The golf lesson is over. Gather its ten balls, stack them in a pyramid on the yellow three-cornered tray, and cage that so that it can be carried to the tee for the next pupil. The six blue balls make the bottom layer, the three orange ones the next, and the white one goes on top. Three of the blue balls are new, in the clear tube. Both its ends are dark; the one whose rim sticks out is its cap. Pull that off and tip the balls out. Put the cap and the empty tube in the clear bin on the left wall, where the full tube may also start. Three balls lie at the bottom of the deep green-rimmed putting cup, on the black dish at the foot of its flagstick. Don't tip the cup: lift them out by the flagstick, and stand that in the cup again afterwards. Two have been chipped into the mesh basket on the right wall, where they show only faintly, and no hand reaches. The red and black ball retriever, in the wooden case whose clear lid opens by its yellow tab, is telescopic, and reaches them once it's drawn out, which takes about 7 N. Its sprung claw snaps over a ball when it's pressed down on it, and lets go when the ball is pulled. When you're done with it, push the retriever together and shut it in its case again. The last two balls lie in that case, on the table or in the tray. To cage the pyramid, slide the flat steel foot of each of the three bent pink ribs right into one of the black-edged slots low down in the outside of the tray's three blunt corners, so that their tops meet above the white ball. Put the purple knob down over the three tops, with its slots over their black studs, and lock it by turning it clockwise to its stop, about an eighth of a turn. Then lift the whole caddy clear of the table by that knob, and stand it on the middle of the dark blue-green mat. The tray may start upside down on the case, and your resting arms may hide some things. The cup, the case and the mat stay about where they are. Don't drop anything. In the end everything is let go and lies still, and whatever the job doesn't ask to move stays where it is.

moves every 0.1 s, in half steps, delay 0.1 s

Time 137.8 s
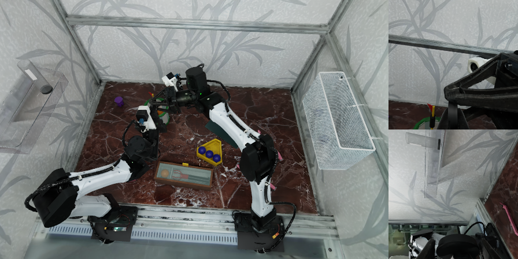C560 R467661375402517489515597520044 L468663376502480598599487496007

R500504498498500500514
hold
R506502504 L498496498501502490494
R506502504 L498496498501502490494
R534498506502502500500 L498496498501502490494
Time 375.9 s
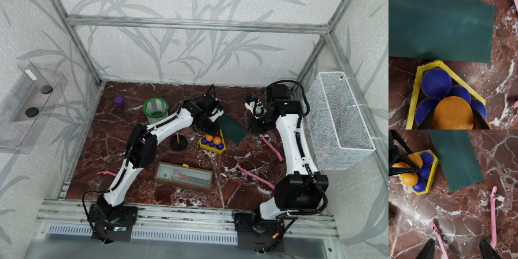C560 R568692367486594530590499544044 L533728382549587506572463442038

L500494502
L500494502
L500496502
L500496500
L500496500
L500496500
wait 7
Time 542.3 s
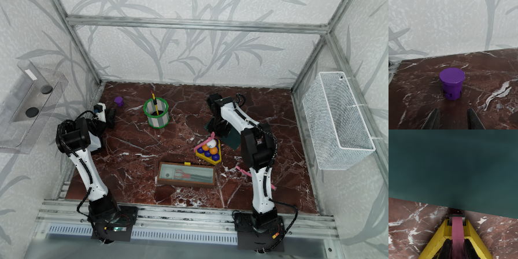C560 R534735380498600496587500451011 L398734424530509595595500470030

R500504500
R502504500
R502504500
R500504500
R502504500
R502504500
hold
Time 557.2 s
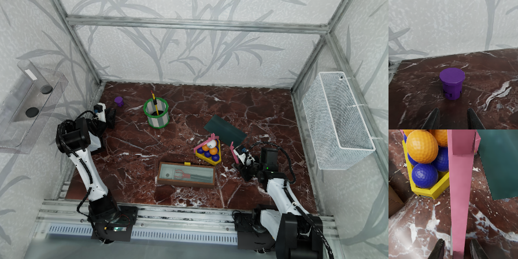C560 R555732345454571553576500565025 L398734424530509595595500470030

hold
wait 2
R498498500500500500474
R498498500500500500474
R498498500500500500491
R500498500500500500491
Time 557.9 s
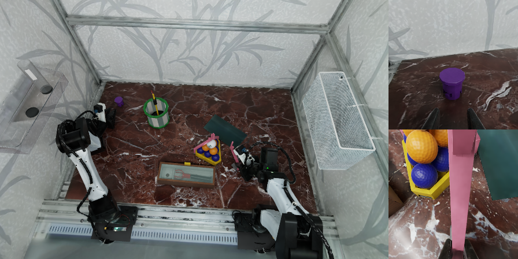C560 R555732345454571553576500565009 L398734424530509595595500470030

R500498502500500500491
R500482500
R500468500
R481458491500506500491
R460458479500510500491
R443482464496518502491
R451504463490528503491
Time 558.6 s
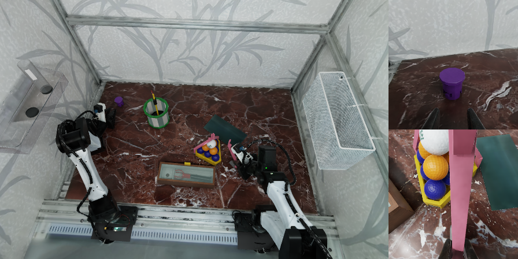C560 R548723344452568556574496567009 L398734424530509595595500470030

R472526470486534501491
R489542481486540499491
R498540494490540499491
R498534502496538500491
R501522510500534500491
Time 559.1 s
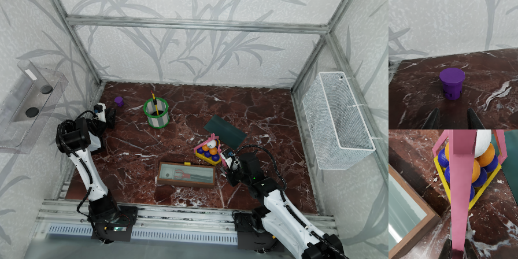C560 R539726338459571556581500559009 L398734424530509595595500470030

R503516514504530502491
R505514518504524502491
R508516522504518502491
R506514524504514500491
R502512524504510500491
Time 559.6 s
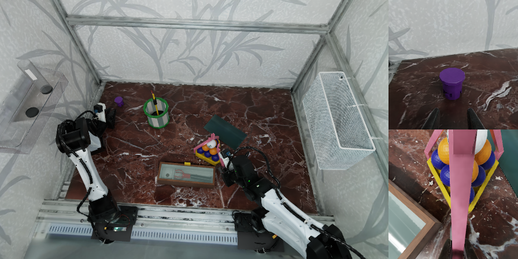C560 R538728339463572560586501552009 L398734424530509595595500470030

R501508518504508502491
R503502514506508502491
R503496512508506503491
R505498510506506502491
R507500508506506502491
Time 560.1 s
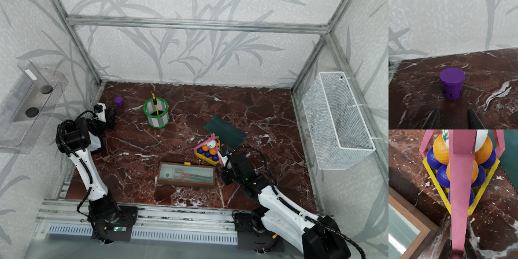C560 R537730341464572560586501551009 L398734424530509595595500470030

R506502506504506500491
R506504504504506500491
R506504502
R504502500
hold
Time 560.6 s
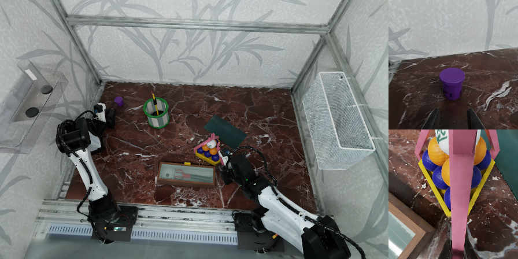C560 R538730341466571562588500548009 L398734424530509595595500470030

hold
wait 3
R496502506
R495502512
R491500517
R489496521
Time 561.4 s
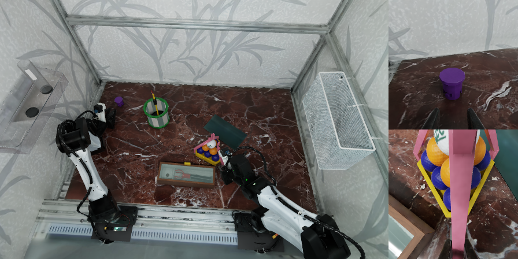C560 R538732342467572561588500548009 L398734424530509595595500470030

R486488525
R486486527
R486486525
R486488523
R488490523
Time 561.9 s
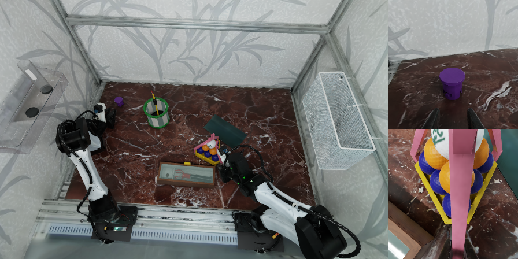C560 R536732345467572561588500548009 L398734424530509595595500470030

R488492523
R488492525504498504491
R486494523
R489494519
R493494515
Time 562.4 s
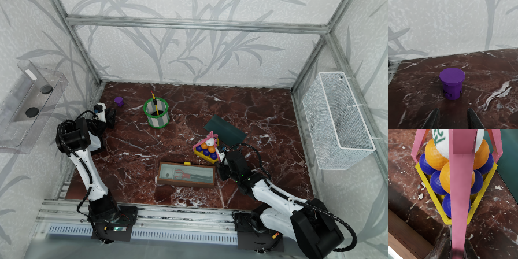C560 R535732347466570563588500548009 L398734424530509595595500470030

R495494510
R495494510
R495494510
R495494510
R495494508
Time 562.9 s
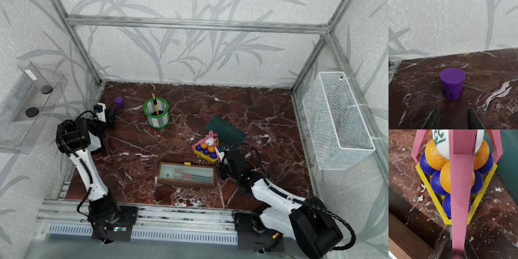C560 R534732348466570562588500548009 L398734424530509595595500470030

R496494506
R496494504
R498494504
R498494502
R498494502
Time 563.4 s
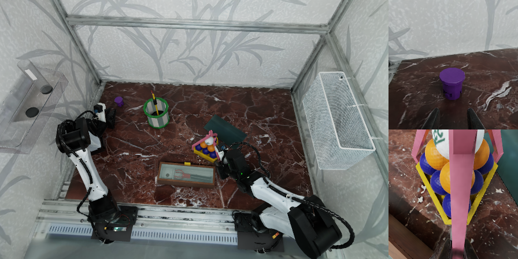C560 R534732348465571562587500549009 L398734424530509595595500470030

R498494502
R498494502
R498494502
R498494502
R498494502
R498496502
R498496502
R502492496500502500491
R505490490
R507488489
R509496487
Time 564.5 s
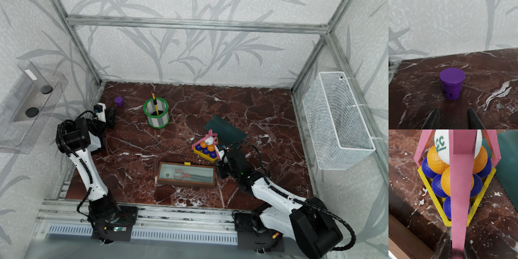C560 R534729348465569563587500549009 L398734424530509595595500470030

R504500498
R500506504496502496491
R498510506496502496491
R499510508
R499508508
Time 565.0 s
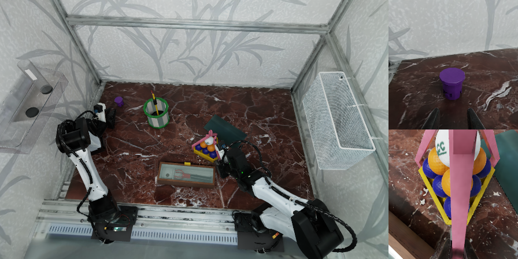C560 R534730348466571562587500549009 L398734424530509595595500470030

R497508510
R495506510
R495506512
R495504512
R497504512
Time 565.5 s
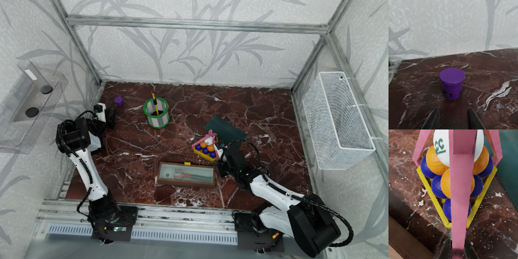C560 R533731350466571561587500549009 L398734424530509595595500470030

R495504514
R493504517502502502491
R493504515
R497504508
R498504504
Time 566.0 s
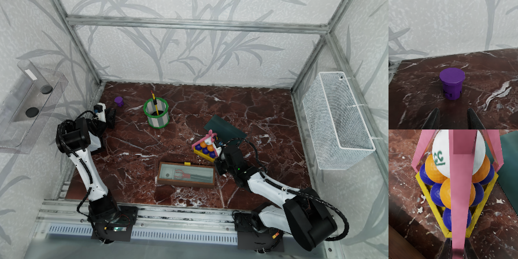C560 R532731352465571562587500549009 L398734424530509595595500470030

R500504502
R500504500
R500504500
R500504500
R500504500
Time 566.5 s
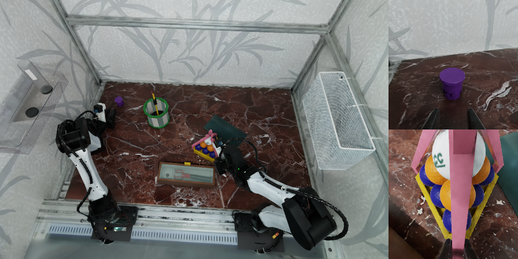C560 R532731352465570562587500549009 L398734424530509595595500470030

R502504500
R502504498
R502504498
R502504498
R504504498
R502504498
R498504504500502500491
R495504512
R495504512502502500491
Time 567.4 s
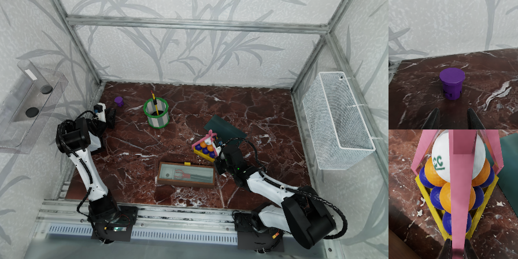C560 R531731353465569563588500548009 L398734424530509595595500470030

R495502514
R497502512
R497504510
R497504512
R495502514
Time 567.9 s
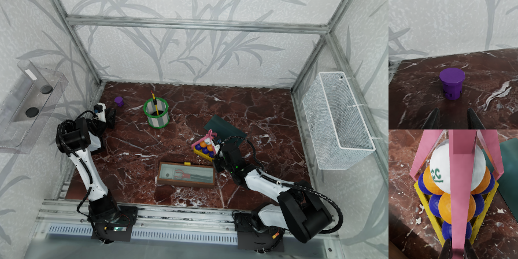C560 R530731356465569564588500548009 L398734424530509595595500470030

R495502514
R497502510
R500504506
R502504504
R502502502
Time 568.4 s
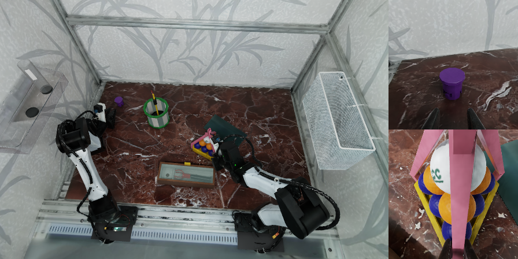C560 R529731357465569563588500548009 L398734424530509595595500470030

hold
hold
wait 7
R502502500500500500519 L500500500500500500532
R502502500500500500519 L500500500500500500532
R500502498500500500515 L500500500500500500517
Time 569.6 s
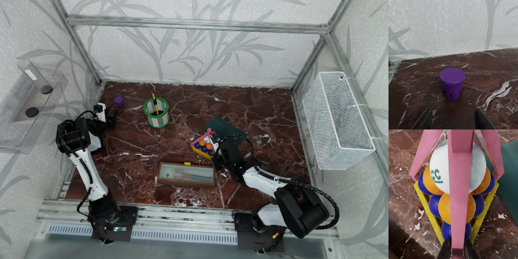C560 R529731358466569564588500548027 L398734424530509595595500470061

R500502496
R500502496
R502502496
R509484479 L508498528484504505500
R516466465 L514498551473508510500
R518468465 L510492551475508510500
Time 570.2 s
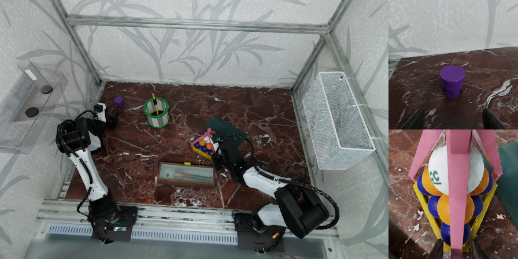C560 R530726357464566566588500548027 L398735428530516594595499469062

R521478460494498498500 L516486551475510510500
R523500456488498495500 L517498541473508510500
R523502454487498493500 L517508539471508508500
R521498458490498495500 L516504533474508508500
R516504469490498495500 L513498519482506505500
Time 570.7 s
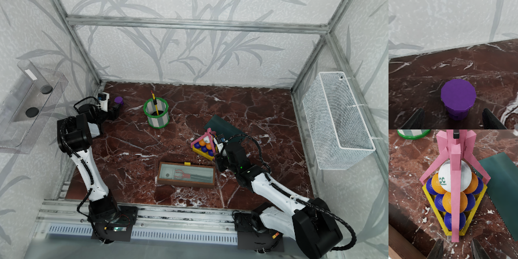C560 R532720353464565567588500548027 L400735436534529590594500465062

R510514477490498495500 L511498515488504505500
R507516483492498495500 L511498513494502502500
R505512488494498496500 L511492519
R503508490 L512492521
R503508490 L512498521
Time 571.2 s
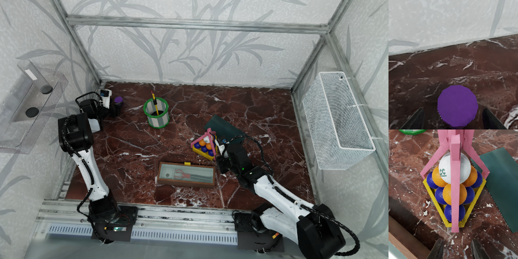C560 R533721351465568565588500548027 L402734439534533588593500464062

R501506492 L512506521498502502500
R500502494 L509514515
L509518509494502500500
L506518504494502500500
L506516504
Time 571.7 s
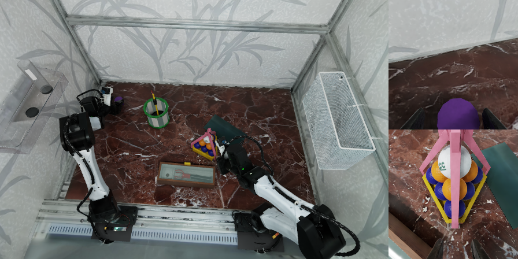C560 R534722350466569564588500548027 L402734441534533588593500464062

L506512504
L506510506
L506510504
L504506502
L502504500
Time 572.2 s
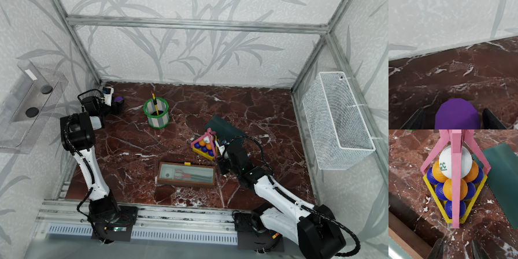C560 R534722350465569563588500548027 L403736442534535587593500463062

hold
hold
hold
L500500500500500500460
L500500500500500500460
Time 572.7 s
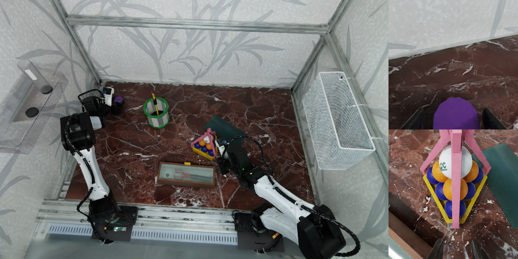C560 R534722350465569563588500548027 L403736442534535587593500463043

L500500500500500500460
L500500500500500500460
L500500500500500500460
L500500500500500500460
R505494508499500512500 L502470498
R509488513496498526500 L506440496
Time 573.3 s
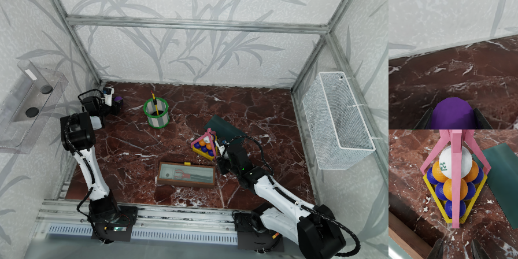C560 R534722350464569563588502548027 L403736442534535587593500463041

R509484515496498530500 L506428494
R503482512498494532500 L525414478502502500490
R494484506496490532500 L542402467506504502490
R497486508496492534500 L559404454506506502490
R494492504496492528500 L547428463506504500490
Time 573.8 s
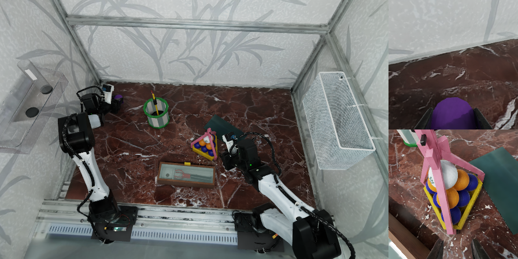C560 R538718354452562563586519547027 L410725437537536586592500460041

R492494503496492528500 L545436459504502500490
R494496502494492530500 L545442453502502500490
R500494506492494533500 L552436444
R498496504492494529500 L545434457506502500490
R496494504492492531500 L547432459508500497490
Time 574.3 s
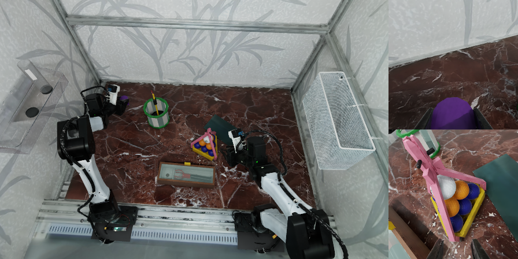C560 R539715356442554560581533548027 L420718429540537584590501457041

R496492504492492533500 L547438453
R499488508492494535500 L554438444504498498490
R496490504494494530500 L545438455
R496486504496494530500 L545436457506500498490
R498486506494494532500 L545444453
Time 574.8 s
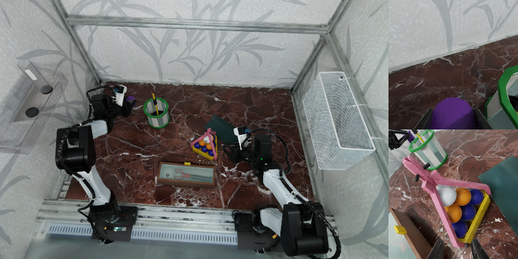C560 R540713358433546558574546549027 L430710422542535584589502455041

R503488508492494535500 L554450442
R500492504492494531500 L547456451
R498488504494494530500 L547454453
R498486504494494532500 L545458453502496496490
R502486506492494535500 L552460446500496496490
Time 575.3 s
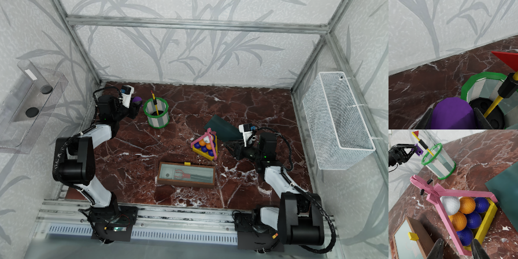C560 R541710362425534557563560548027 L442703413543536583588502453041

R502492504492494531500 L545462455
R498494498495494520500 L547464457502494496490
R496498494497494512500 L547468457500494496490
R495502492497496508500 L557470450500494496490
R497508492494498506500 L545470459500494496490
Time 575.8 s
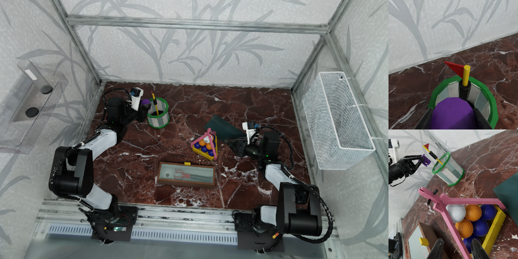C560 R541708363421527555557566549027 L455699406545536582587502451041

R500510494494500504500 L543470459502492496490
R502510494494500504500 L545474461500492496490
R502506496 L553474456500492496490
R500504498 L543474461502494496490
L542472465502492494490
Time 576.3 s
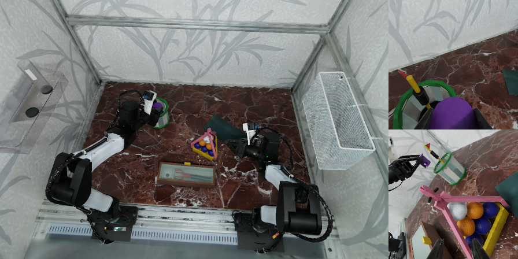C560 R542709362420526554555569548027 L470696398547537580586502448041

L544470465504492494490
L553468462504492494490
L544464469504494494490
L542456473506492494490
L544450477507490491490
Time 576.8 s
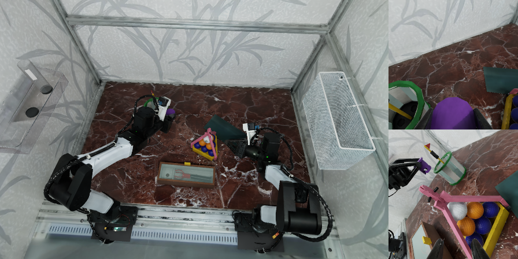C560 R542709362420526554555569548027 L482697390548539578585502447041

L556444474507490491490
L548452476507492491490
L545460481505490492490
L547472481502490494490
L558476476500490494490
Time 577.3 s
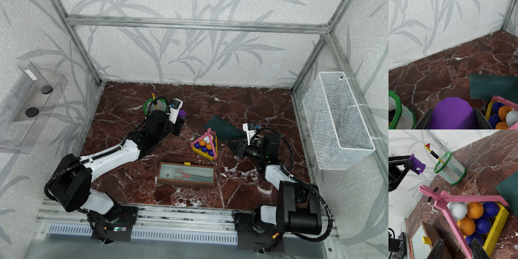C560 R542709362420526554555569548027 L495691385549536579585503447041

L549474478502492494490
L547472481501492492490
L547472481501490492490
L557472478501490492490
L549474478502492494490
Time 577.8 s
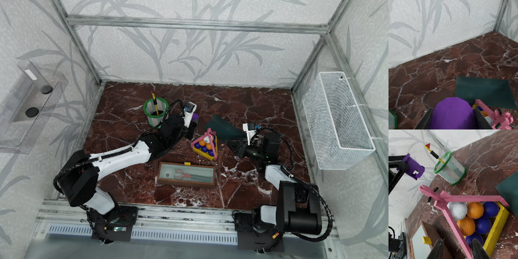C560 R542709362420526554555569548027 L510689378550536579584503445041

L539476483502492494490
L525478490502490494490
L524478492502490494490
L522478492502490494490
L518478493500492494490
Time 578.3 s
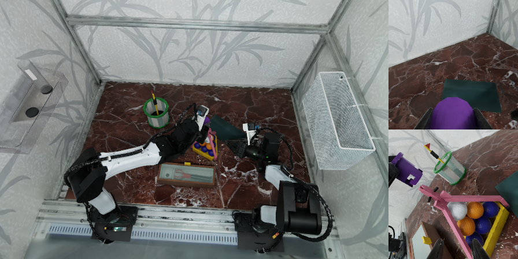C560 R542709362420526554555569548027 L519688374550536579584503445041

L512478495500492494490
L508480497502492494490
L508482497502492494490
L508484497502494494490
L508482497500494494490
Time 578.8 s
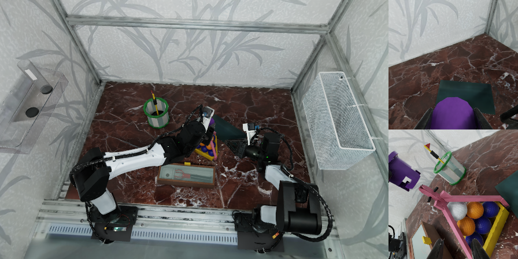C560 R542709362420526554555569548027 L523687372550536579584503446042

L504480500501494492490
L500480502501494492490
L496482502502494494490
L496482504502494494490
L496482502501494492490
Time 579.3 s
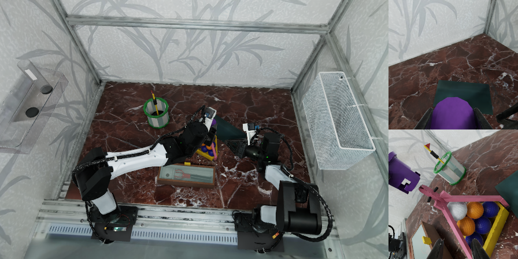C560 R542709362420526554555569548027 L524687372549536579584503446041

L496482502501494492490
L496484502502496494490
L496484502502498494490
L498484502
L498486502
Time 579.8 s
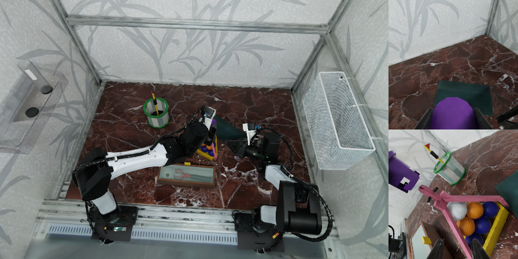C560 R542709362420526554555569548027 L524687372548536580585502448042

L498486502
L498486500
L498488500
L498488500
L498490500
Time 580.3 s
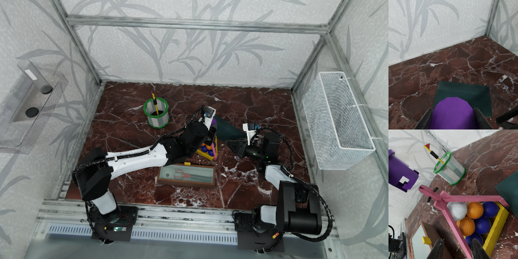C560 R542709362420526554555569548027 L524686372549535580585501448042

L498492498
L500494498
hold
hold
hold
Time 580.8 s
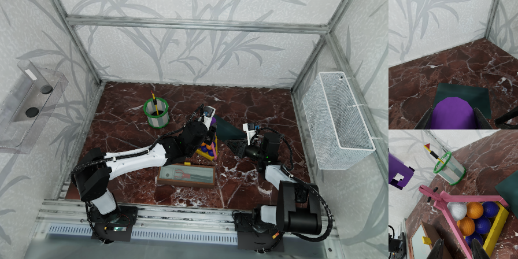C560 R542709362420526554555569548027 L524685372549534580585500448042

hold
L500504500
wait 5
L498514500498498500490
L496524502
L496532502
L496544500
L498556500
L498558500
L500552502
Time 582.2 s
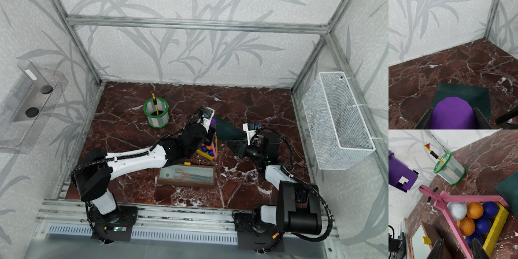C560 R542709362420526554555569548027 L523687372550533581585499448042

L500554502
L502556502496498504490
L500560502494498504490
L500562502494498506490
L498560502494498506490
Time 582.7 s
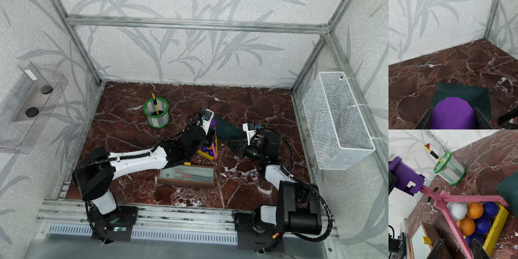C560 R542709362420526554555569548027 L524690372550532581585498448042

L500560502494498506490
L498554502496498506490
L498550500496498506490
L498546500494498506490
L498544500494498506490
